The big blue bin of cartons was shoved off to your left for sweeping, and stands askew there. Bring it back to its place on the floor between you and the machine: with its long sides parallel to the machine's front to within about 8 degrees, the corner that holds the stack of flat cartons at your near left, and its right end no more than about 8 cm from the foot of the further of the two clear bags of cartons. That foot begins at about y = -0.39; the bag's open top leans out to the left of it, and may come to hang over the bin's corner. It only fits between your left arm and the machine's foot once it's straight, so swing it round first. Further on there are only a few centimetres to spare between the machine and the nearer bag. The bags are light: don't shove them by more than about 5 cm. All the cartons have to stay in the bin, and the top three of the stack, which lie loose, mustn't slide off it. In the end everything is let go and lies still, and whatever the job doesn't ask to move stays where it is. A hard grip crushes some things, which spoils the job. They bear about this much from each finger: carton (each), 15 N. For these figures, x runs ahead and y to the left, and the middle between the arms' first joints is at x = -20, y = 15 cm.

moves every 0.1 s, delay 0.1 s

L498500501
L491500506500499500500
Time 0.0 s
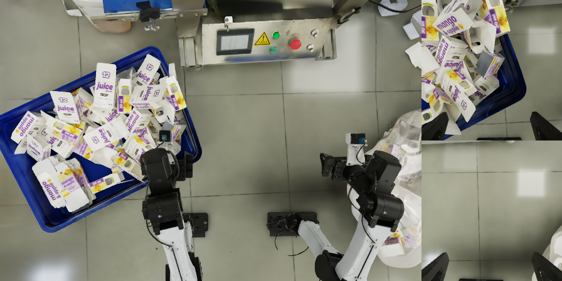C585 R617720243499590544600500502095 L487722243502588548600498500095

L481499512500498499500
L467498519501496499500
L455495525503496499500
L443494527505496499500
L431496525506496499500
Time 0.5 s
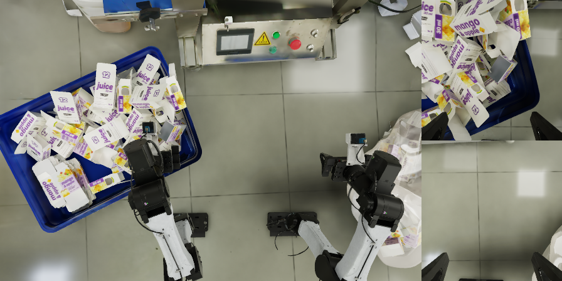C585 R617720243499590544600500502095 L473724250499589546599497510095

L418499521507496499500
L408503513508496499500
L399506503510496500500
L394509490511496502500
L391512477511496503500
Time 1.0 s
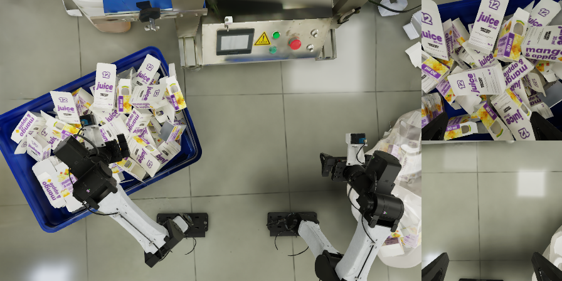C585 R617720243499590544600500502095 L432730252493587549596493526095

L392514464511497505500
L397517453511497506500
L406520442511497506500
L418520436511498507500
L429519435510498508500
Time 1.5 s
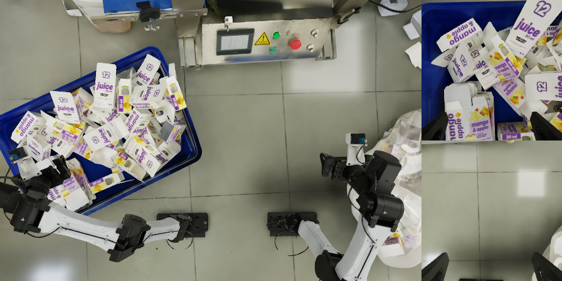C585 R617720243499590544600500502095 L387741229481581555591494541095

L444517439509499508500
L457512449508501508500
L469508462508502507500
L481502478507503506500
L492498494505504504500
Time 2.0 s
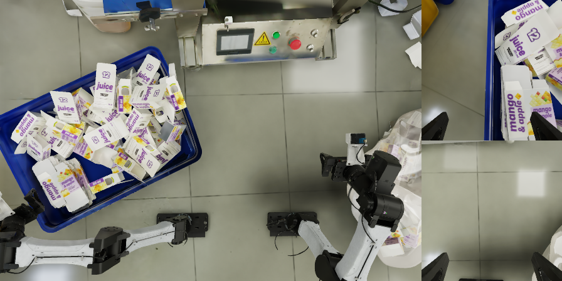C585 R617720243499590544600500502095 L368749205471577558588497547095

L498495504504504503500
L499495508504504502500
L500496508504504501500
L500496507504503501500
L500497507504503501500
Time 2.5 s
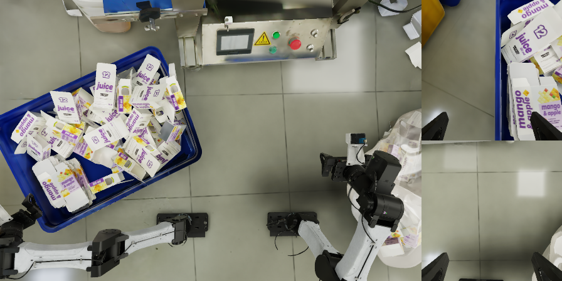C585 R617720243499590544600500502095 L366748204470575559589499546095

L502499506503503500500
L501500504
L501501503
hold
hold
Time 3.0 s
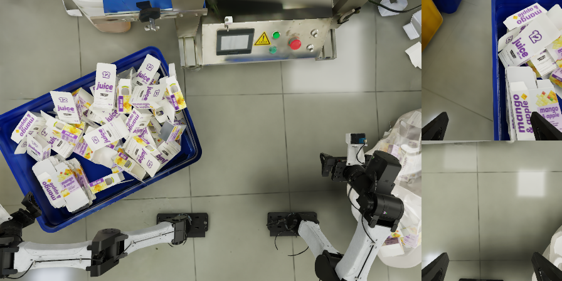C585 R617720243499590544600500502095 L366748206471573562590498544095

hold
hold
L498512508500499499460
L495522516500499499460
L493525518500499500470
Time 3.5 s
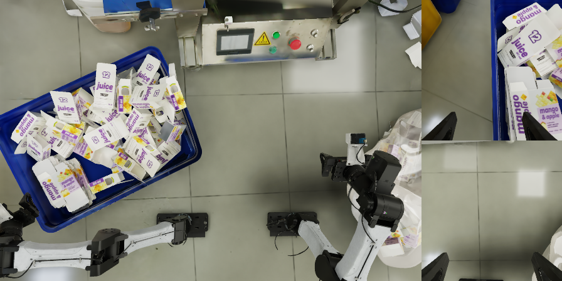C585 R617720243499590544600500502095 L367752208474574562590496543055

L491518517500499502491
L487509512499497505495
L487508509499497505500
L489509506499496503500
L491507503498496503500
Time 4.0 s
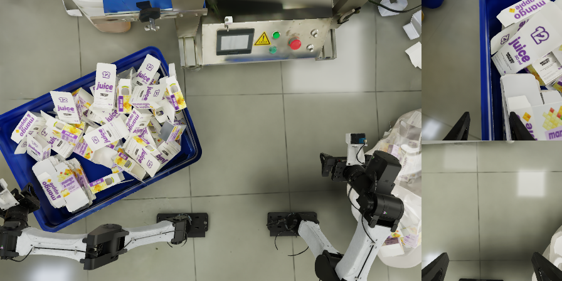C585 R617720243499590544600500502095 L366760215475573564591495541046

L492507502498496502500
L494506500498496501500
L494505499498496501500
L494507499498496501500
L494510500497496501500
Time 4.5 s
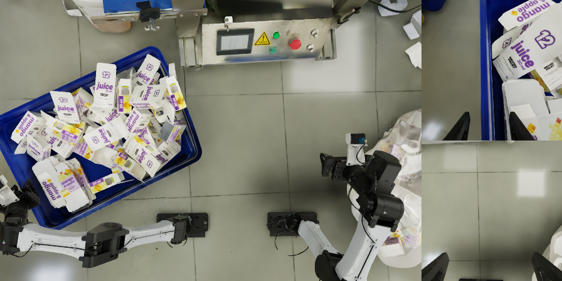C585 R617720243499590544600500502095 L364761218474572564591496541046

L495511501497497500500
L495507499497497501482
L495506497498497501482
L495506495498496500490
L496506494498496500500
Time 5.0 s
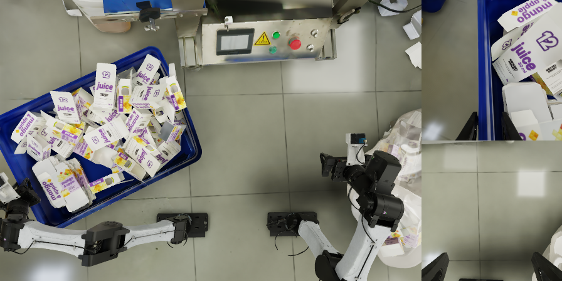C585 R617720243499590544600500502095 L364763219473572564591497541028

L496506494497496499500
L497506494497496499500
L497504495498497500472
L498503496499498500472
L500502498499499500489
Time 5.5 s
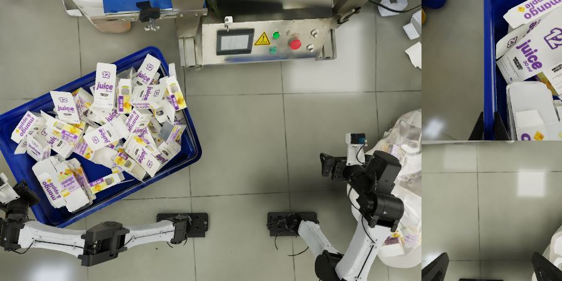C585 R617720243499590544600500502095 L363764218472573562590498544011

L501502499499500500490
L501502499499500500490
L500502499
L500502499
L501502499
L500502499
L500502499
L500502499
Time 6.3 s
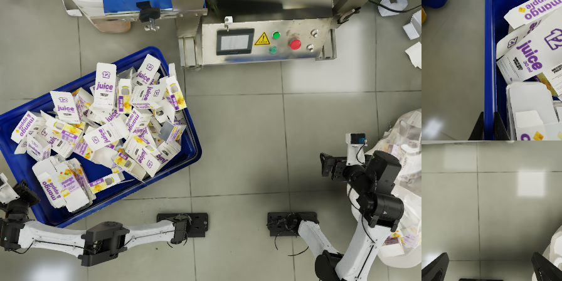C585 R617720243499590544600500502095 L363764218472573562590497544011

L500502499
L500502499
L500502499
L500502499
L496496485497502504490
L491491472495503508490
L492490474495504508490
L490486460494504510490
L489483447494503511490
L488481444494503512490
L487482438493502513490
L486482437493502513490
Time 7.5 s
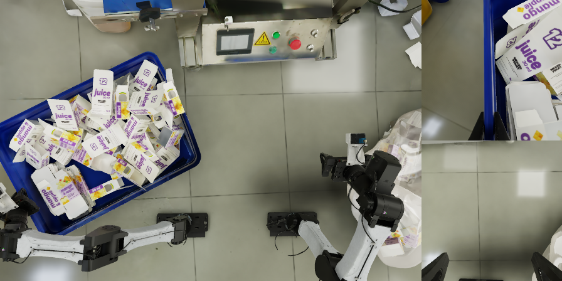C585 R617720243499590544600500502095 L362763207471573562589496545011

L486482439493503514490
L486482439493503514490
L487483438493502514490
L487482438493502514490
L491483440493501512490
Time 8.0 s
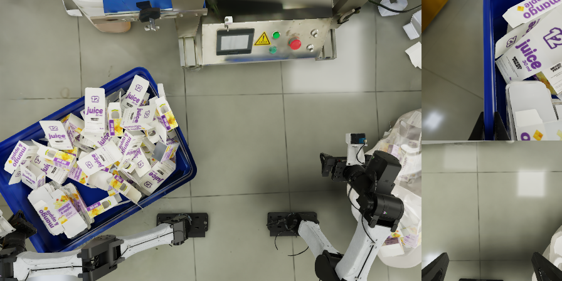C585 R617720243499590544600500502095 L361763189469574560587497549011

L494485442494500511490
L506484466498503507490
L517484490503507503490
L518484504504509502490
L519482522506512503490
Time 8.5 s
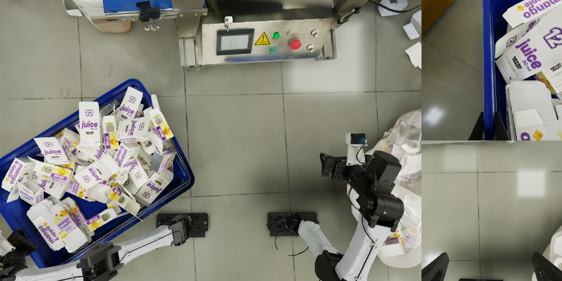C585 R617720243499590544600500502095 L361764178467574559585496552011

L520478537509515503490
L522475549511518504490
L521475561511521504490
L521474574511525505490
L520474571511524505490
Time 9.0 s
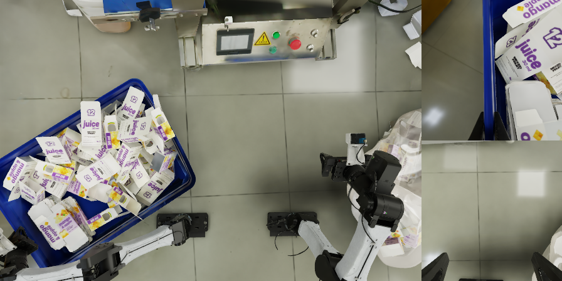C585 R617720243499590544600500502095 L362763181468574560586497551011

L520474573511525505490
L523475575511526504490
L526476576511526504490
L528476575511526503490
L533477573511525502490
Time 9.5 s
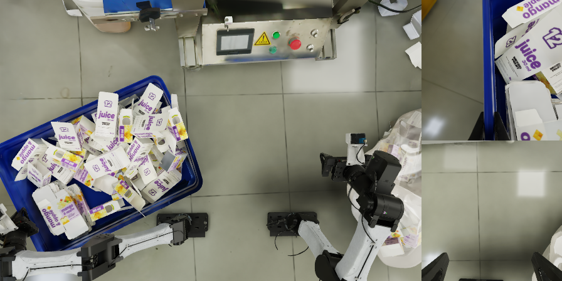C585 R617720243499590544600500502095 L364763199477574564593496537011

L539477572511524501490
L542478569511523500490
L549479567511521498490
L543479555511519498490
L547480554511517497490
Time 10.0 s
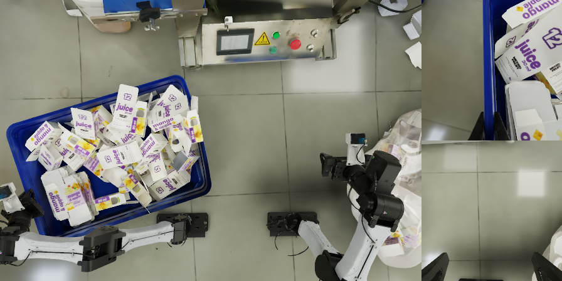C585 R617720243499590544600500502095 L371763214486573566597496525011

L549480552510516495490
L557481552510514494490
L562482554510513493490
L554482545509512493490
L552483543509511492490
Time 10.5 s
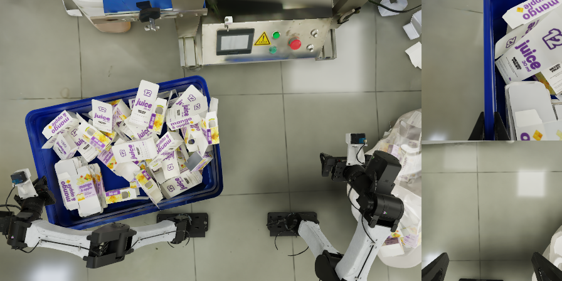C585 R617720243499590544600500502095 L383763225491573568598495518011

L554484538508509491490
L562485535508507491490
L567485536507507490490
L570486536506507490490
L570487533506507490490
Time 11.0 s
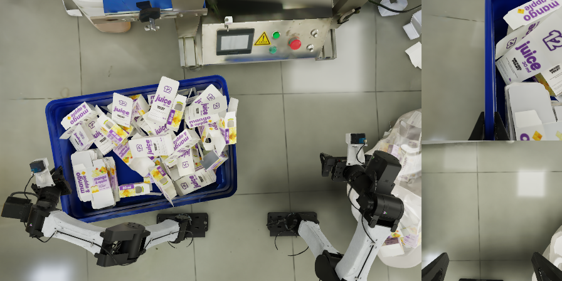C585 R617720243499590544600500502095 L396763232494572569599494515011

L569488528506506490490
L569488525505506490490
L568489522505506490490
L568489521505506490490
L569490519504507490490
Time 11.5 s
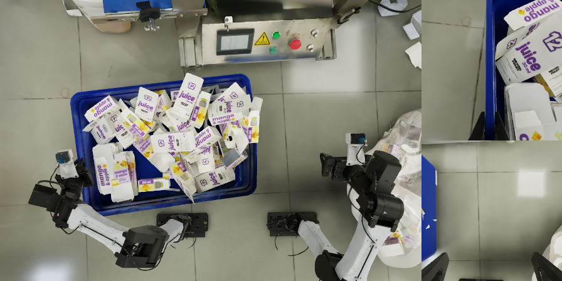C585 R617720243499590544600500502095 L415763238496572569599493513011

L570490518504507491490
L570490517504507491490
L571491515504507491490
L570491514504507491490
L568491512504507491490
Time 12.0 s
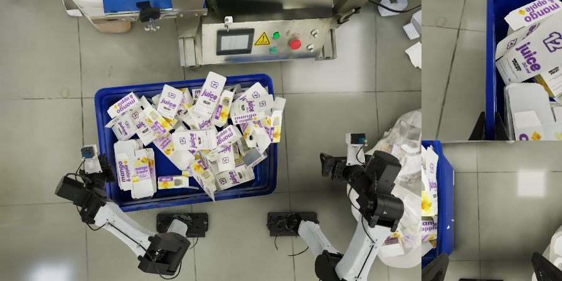C585 R617720243499590544600500502095 L433763241498572569599493511011

L568491511504507492490
L568492511503508492490
L566492510503508492490
L566492510503508492490
L566492509503508493490
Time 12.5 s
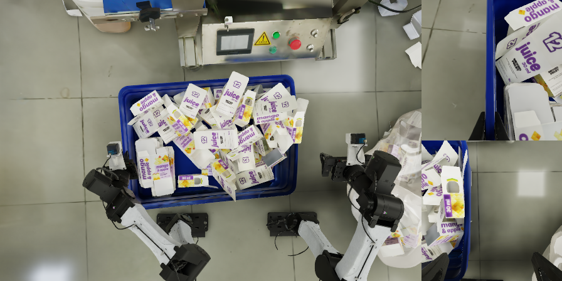C585 R617720243499590544600500502095 L451763244500572569599492508010

L564492508503507493490
L564491508503508493490
L564491507503507493490
L561491507503507494490
L561490508503507494490
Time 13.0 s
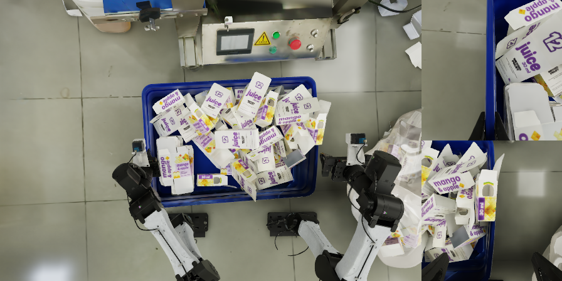C585 R617720243499590544600500502095 L471763246502573569599492506010

L560489509504507495490
L556488510504506495490
L555486511505506495490
L554485513505505495490
L551484514506504495490
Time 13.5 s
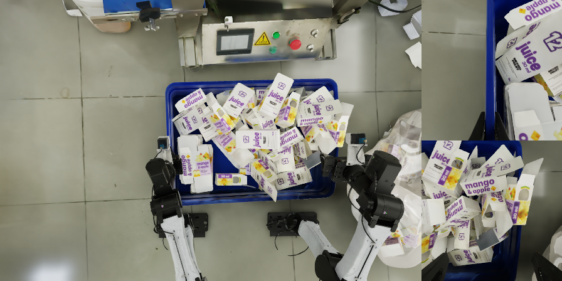C585 R617720243499590544600500502095 L489763248503573568600492504010

L552483515506503495490
L552481517507502495490
L549480518507501495490
L549479521507501495490
L550479522507500495490
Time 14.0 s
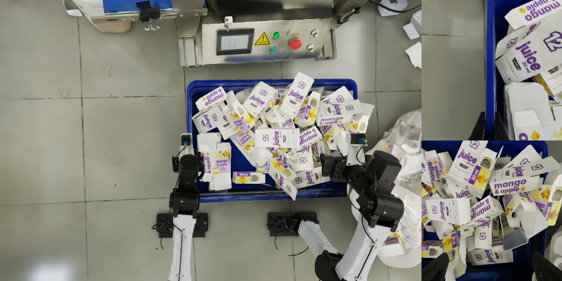C585 R617720243499590544600500502095 L506763251504573568600492503011

L549478522507500494490
L549478523507499494490
L550477523507499494490
L549477523506499494490
L547477522506499493490
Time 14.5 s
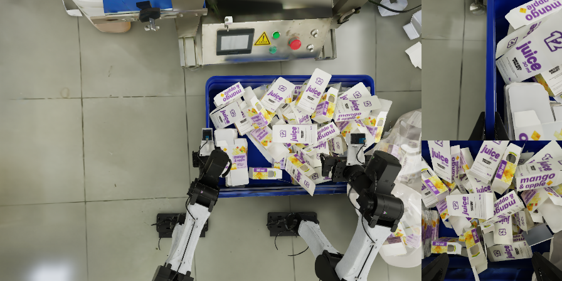C585 R617720243499590544600500502095 L522763255503574567600493503011

L541478520506499493490
L533478517507499493490
L522483514505498496490
L514487512504498499490
L511487511504498499490
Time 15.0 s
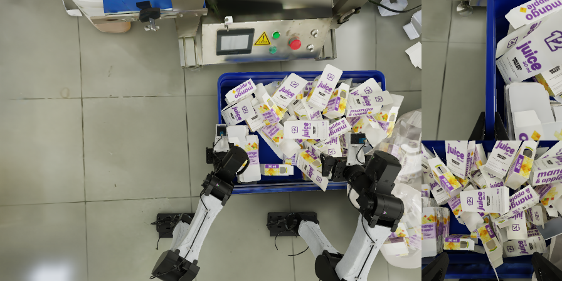C585 R617720243499590544600500502095 L531764257503574567600493504011

L505489509503498501490
L501490508503498502490
L498492507502497503490
L495493506501497504490
L493495506501497505490
L491496505501496506490
L491496505501496506490
L492496505501497506490
L492496505501496506490
L492496505501496506490
L492496505501496506490
L491496505501496506490
L491496505501496506490
L491496505501496506490
L492496505501496506536
L491496505501496506536
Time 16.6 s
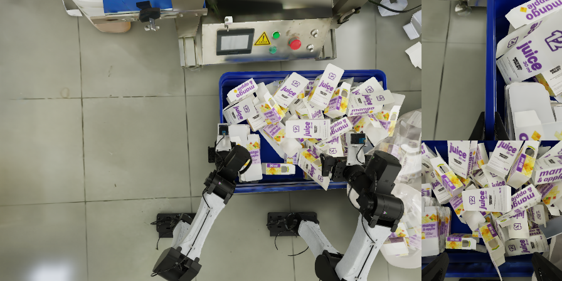C585 R617720243499590544600500502095 L531764258501574567600495505020

L493495505501497505526
L498488505
L502487505503500499500
L503490503502501498500
L503474495501501498514
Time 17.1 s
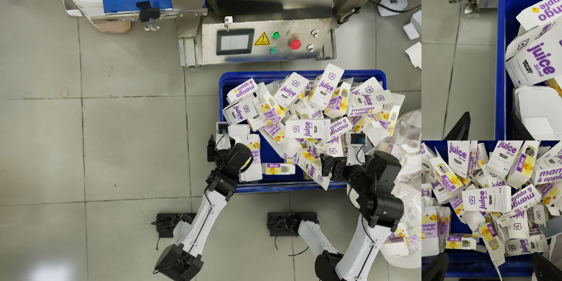C585 R617720243499590544600500502095 L529763259494574567600501508049

L503456487500501499514
L504437483501501498508
L502432479
L497461480
L494490483495498502500
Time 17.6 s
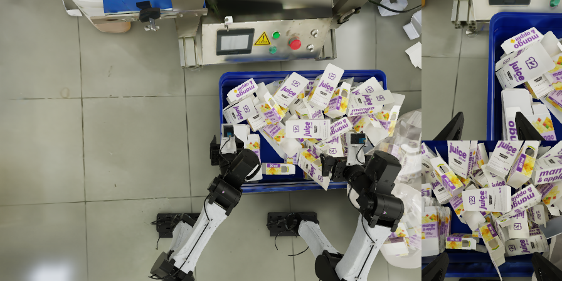C585 R617720243499590544600500502095 L531739257499569572600496506060

L494511487493498503500
L497512491494499502500
L499509495496499500500
L500507497
L501506499
